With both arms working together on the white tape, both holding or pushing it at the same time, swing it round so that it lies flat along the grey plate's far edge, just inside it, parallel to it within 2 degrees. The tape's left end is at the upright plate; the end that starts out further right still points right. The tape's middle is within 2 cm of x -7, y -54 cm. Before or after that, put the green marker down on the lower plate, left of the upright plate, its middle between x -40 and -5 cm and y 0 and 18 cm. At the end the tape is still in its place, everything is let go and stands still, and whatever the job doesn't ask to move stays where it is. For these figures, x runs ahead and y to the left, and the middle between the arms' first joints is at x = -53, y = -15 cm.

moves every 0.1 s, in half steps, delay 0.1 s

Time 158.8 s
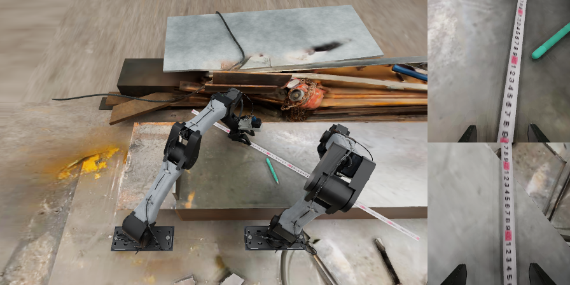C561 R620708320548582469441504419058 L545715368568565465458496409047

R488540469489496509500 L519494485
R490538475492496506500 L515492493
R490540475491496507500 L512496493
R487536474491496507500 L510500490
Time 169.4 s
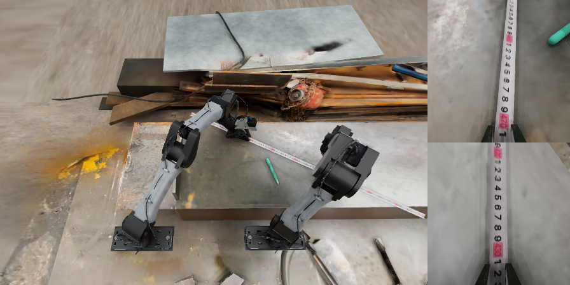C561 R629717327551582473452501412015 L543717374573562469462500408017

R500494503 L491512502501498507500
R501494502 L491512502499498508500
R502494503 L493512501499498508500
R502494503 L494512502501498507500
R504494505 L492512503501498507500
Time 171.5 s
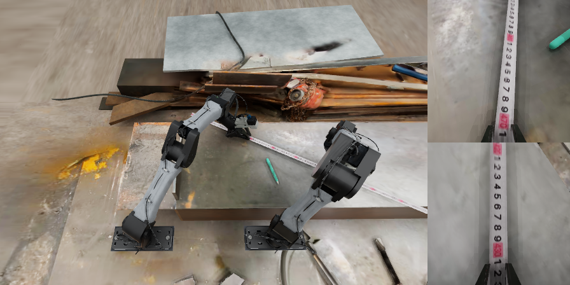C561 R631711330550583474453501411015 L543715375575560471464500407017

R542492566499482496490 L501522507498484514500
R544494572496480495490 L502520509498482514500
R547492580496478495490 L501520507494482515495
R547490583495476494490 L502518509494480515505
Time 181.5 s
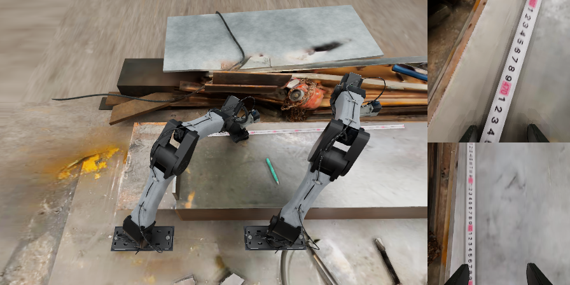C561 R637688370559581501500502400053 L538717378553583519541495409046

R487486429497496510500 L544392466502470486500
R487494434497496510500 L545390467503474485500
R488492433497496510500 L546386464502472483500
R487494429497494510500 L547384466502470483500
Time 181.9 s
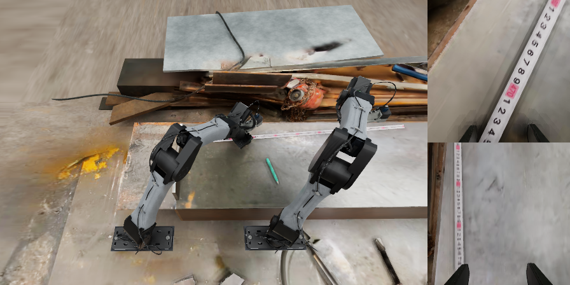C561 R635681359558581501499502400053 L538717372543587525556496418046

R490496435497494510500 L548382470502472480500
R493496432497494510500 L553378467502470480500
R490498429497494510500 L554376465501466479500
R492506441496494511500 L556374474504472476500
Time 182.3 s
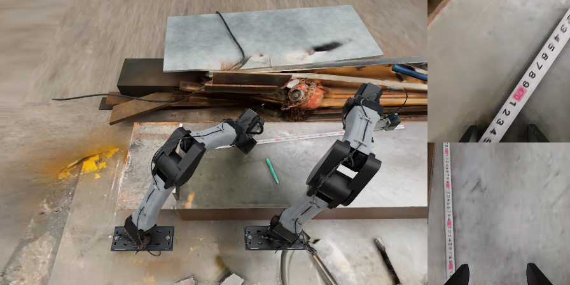C561 R634676346558582502499502400053 L538717365531591528571498429046

R494508454497494510500 L566372474505468474500
R494520477496492511500 L564370488507478469500
R494528489496494511500 L564372501511486466500
R495526487496494511500 L565374492508480468500
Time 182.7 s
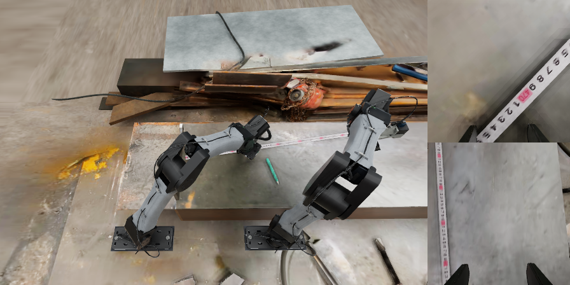C561 R634674340558582502500503400053 L539716360523593530580499440046

R495526487496496511500 L567376475502470470500
R495524491497496510500 L572376479505478468500
R496524495497496510500 L576386474504472466500
R495526497497496510500 L568398467498464471500
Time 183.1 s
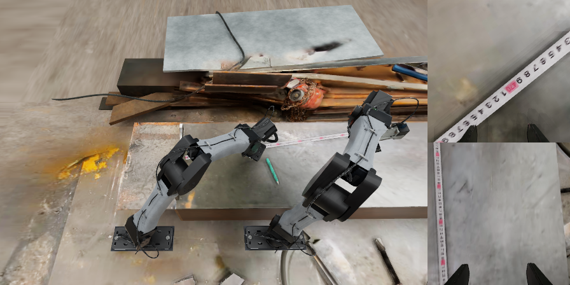C561 R633674339558582502501502400053 L541713356517593531588500453046

R496526498497496510500 L573402461495456471500
R496526498497496510500 L580414456495454468496
R497522500498496507500 L576428451491450469500
R498518501498498507500 L573434451491448469500
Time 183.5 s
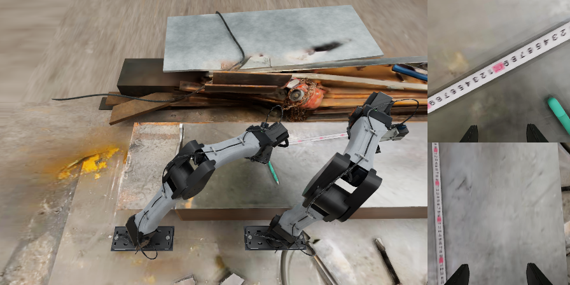C561 R633675339555583503502502400053 L545709348508595531597500474043

R498512501 L576434454491446466500
R501508502 L576436454492448463500
R501508502 L575438457492454463500
R501508502 L569440464493462465500
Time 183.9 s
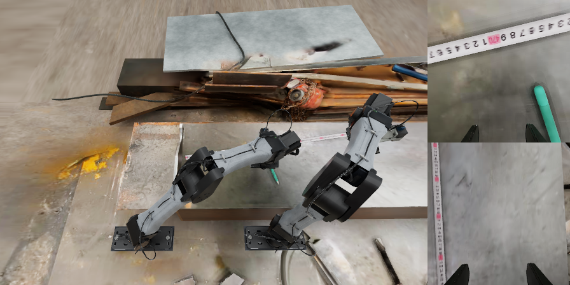C561 R633676339554584503502502400053 L549710341502596529600498501043

R503506500 L565442470494468467500
L562444472494474467500
L560446473494478467500
L557446473494482469500
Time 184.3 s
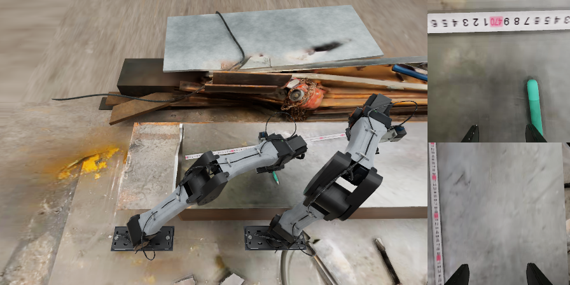C561 R633677339554584502502501400053 L552711339500596528598495517043

L557444473492484471500
R501496502 L559446474494486469500
R501496502 L560448473493488468500
R501494502 L557446476494492469500
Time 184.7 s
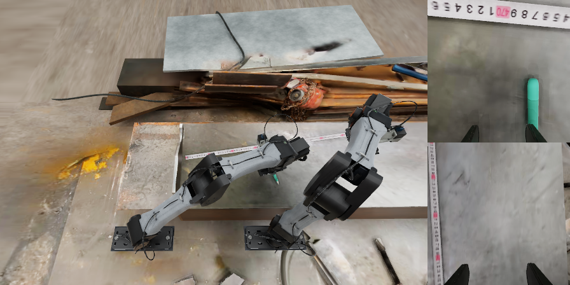C561 R633677339553585502502501400053 L553713338499596527596494527043

R501494502 L556442477493496472500
R501496502 L551440478493500472500
L551438478495504471500
L548438477495504471500
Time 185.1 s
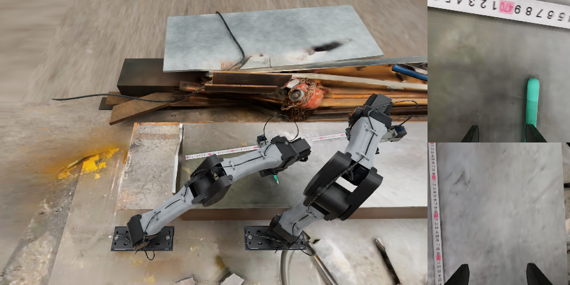C561 R633677339553585502502501400053 L554713338498596527595493530043

L547440476495506474500
L540440479494504477500
L535440486498504478500
L522450496499502483500
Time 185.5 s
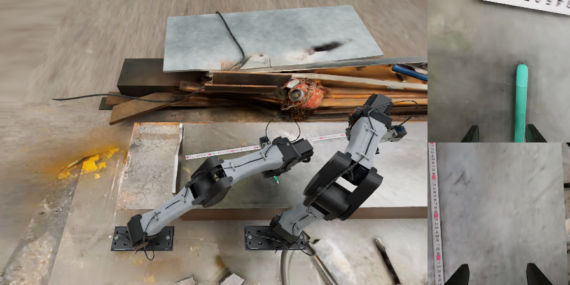C561 R633677339553585502502501400053 L558711335505597524595488529043

L513462500501500489500
L504478502
L501494502
hold
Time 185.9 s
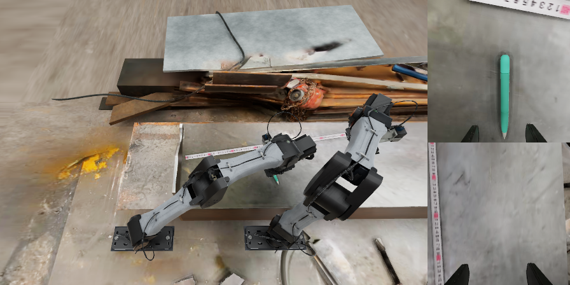C561 R633677339553585502502501400053 L560706334510597524594483529043

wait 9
L500506503
L502510503
L507522502
L510534503500502500500
L511550504
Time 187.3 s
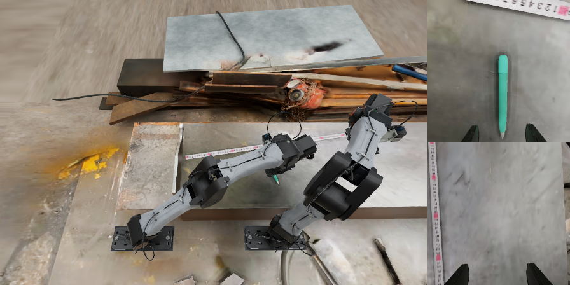C561 R633677339553584502502501400053 L561705335513596525594480529043

L504566502498502507500
L496578498496502511500
L492590499494502515500
L485598497494502518500
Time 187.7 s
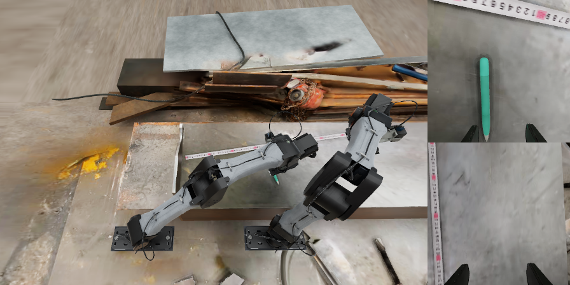C561 R633677339553584502502501400053 L565706337517595527593475528043

L483598498494502518500
L483584498494502515500
L480576498492502516500
L479574496494502518484
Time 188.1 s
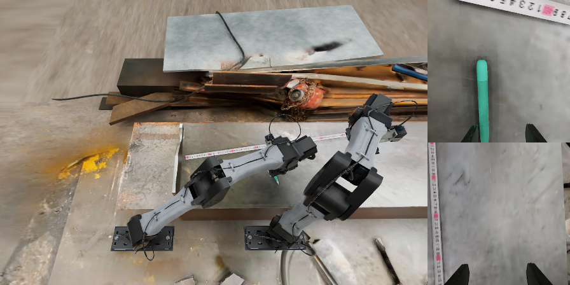C561 R633677339553584502502501400053 L565709337517595527593475528043

L479572496494502518484
L479566496494502515492
L480558498494502515500
L479558496494502515500
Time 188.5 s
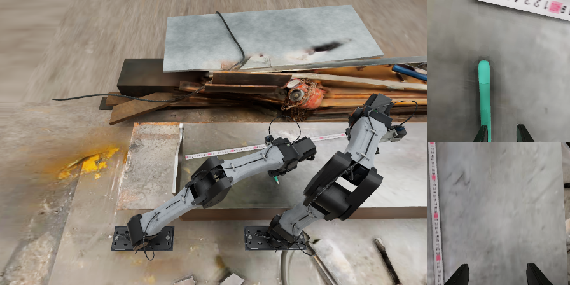C561 R633677339553584502502501400053 L565712337516595527593477528027

L482552496495502514500
L486536498497502510474
L489524499498502507474
L489522499498502507493
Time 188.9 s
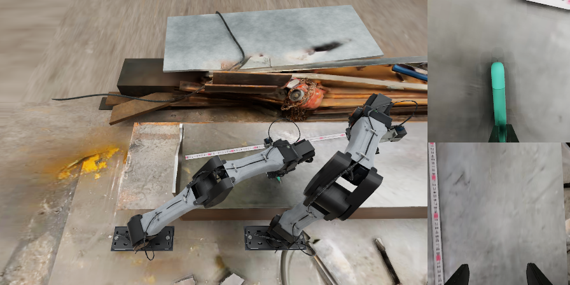C561 R633677339553584502502501400053 L564715336513596526594480528000

L490522497497500505500
L492520496
L492520496
L492514496
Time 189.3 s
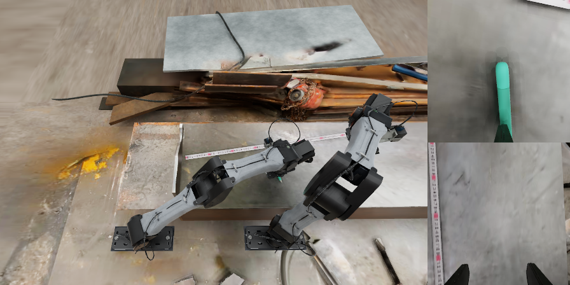C561 R633677339553584502502501400053 L564716336512596526594480527000

L489508496
L482490496
L476470498
L464450500
L462424507
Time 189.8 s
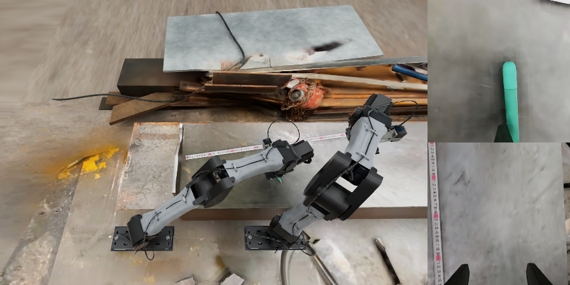C561 R633677339553584502502501400053 L560718335507597523595487527000

L500500500500500500500
L500500500
L512496503
L509496505
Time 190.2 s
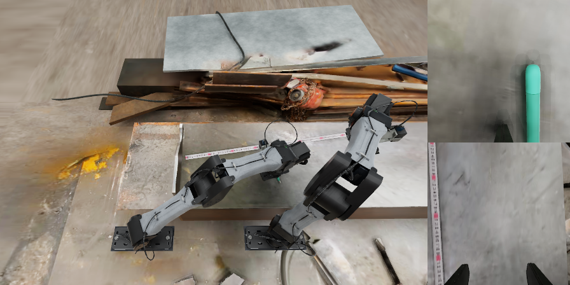C561 R633677339553584502502501400053 L557718335504597522596490527000

L509490505
L509486505
L511476504502500496514
L511464504503502498506
L515456506507512499506
L520448510512520499500
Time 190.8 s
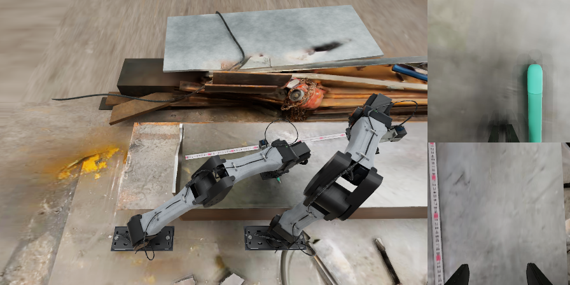C561 R633677339553584502502501400053 L556718334501598521596493526006

L527440512516530498515
L531434511520536497512
L539430510525540496517
L542428508526542497512
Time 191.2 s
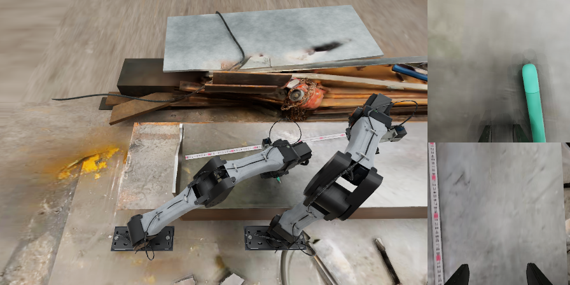C561 R633677339553584502502501400053 L556717335499597524599499511027

L545426508526542495516
L544430511525540493511
L536436510521528494505
L530438509518522494500
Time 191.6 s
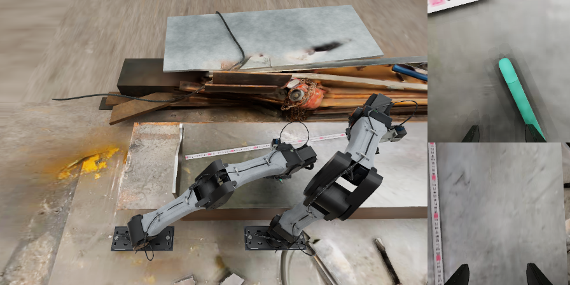C561 R633677339553584502502501400053 L559715335501595531600502491042

L530440509517518489500
L529442508514512489500
L525444506511508489500
L522444503510504487500
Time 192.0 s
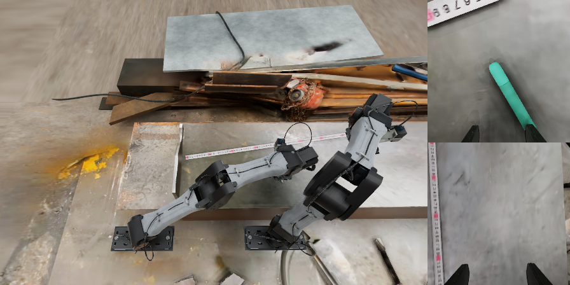C561 R633677339553584502502501400053 L561715336502594533599503485042

L522444503510502487500
L521444504509502485500
L520446502507502487500
L515448503506500488500
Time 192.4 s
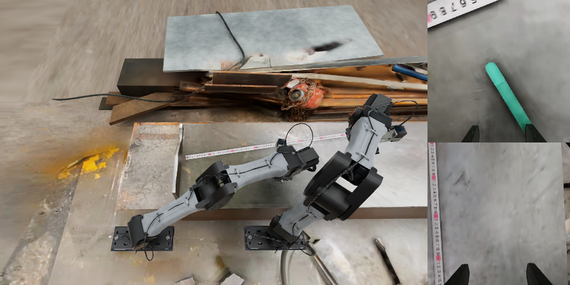C561 R633677339553584502502501400053 L562714336503594535599503483042

L511452504505500491500
L511458504505500491500
L508470504502500493500
L504484502
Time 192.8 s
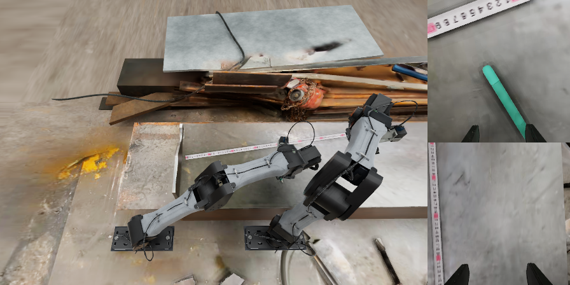C561 R633677339553584502502501400053 L563709336507593537599499483042

hold
L499504498
L499504498
L500504500
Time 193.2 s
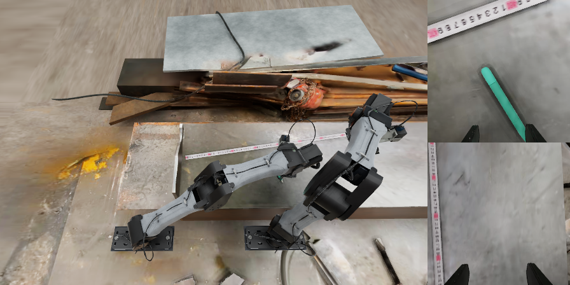C561 R633677339554584502502501400053 L564708336508592537599499483042

L500506500
L500506500
L499508498
L499510498
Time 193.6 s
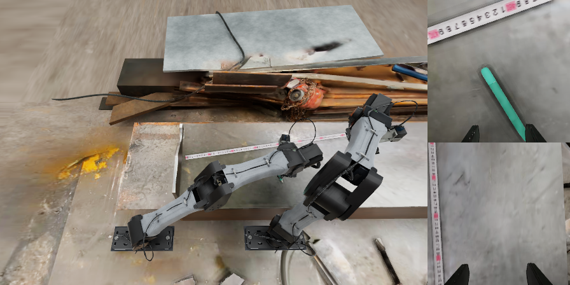C561 R633677339554584502502501400053 L564707336508592537599498483042

L499510498
L499510498
L498514501
L498520501
L500532503501502504500
L499544506
L495558506501502507500
L491568507500502510500
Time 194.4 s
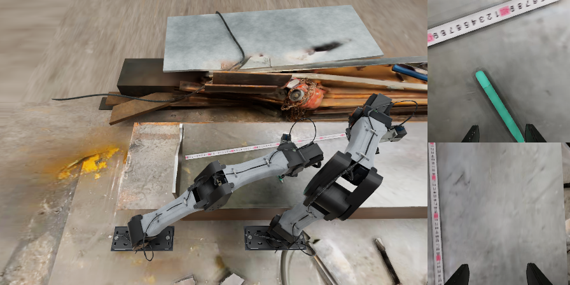C561 R633677339554584502502501400053 L566708337511592539598496482042

L486564508500502513500
L486560511500500513500
L486564511501500512500
L487566513500500510500
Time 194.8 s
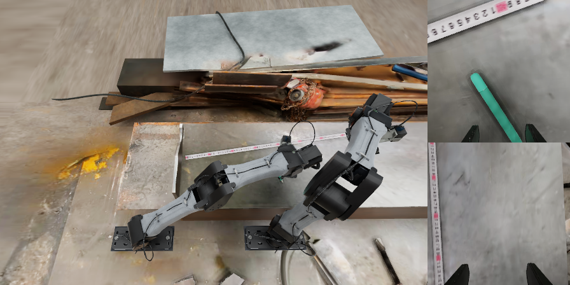C561 R633677339554584502502501400053 L567711338511591539598496481042

L483560511500498513500
L482558509500498513500
L484560512499498511500
L484554512500498510500
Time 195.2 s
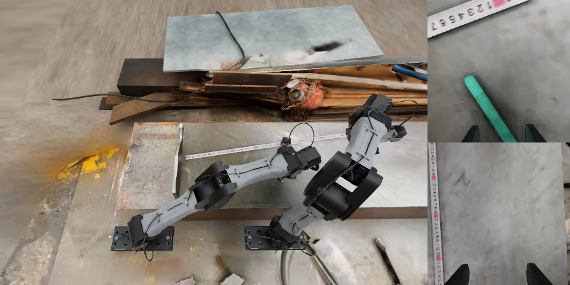C561 R633677339554584502502501400053 L566714338511592538598497481042

L487550513500498510500
L483548511500498510490
L483546511500498510490
L483542511500498510495
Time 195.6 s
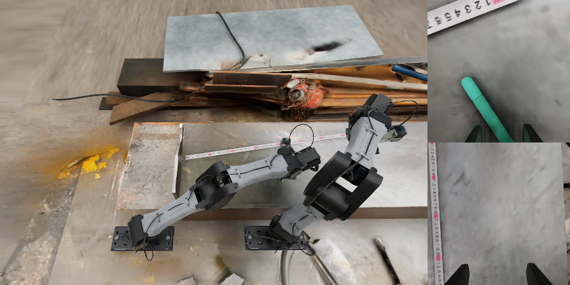C561 R633677339554584502502501400053 L567715338511592539598497480033

L483542511500498510500
L483542511500498510500
L485536510499498508500
L487526505499498506467
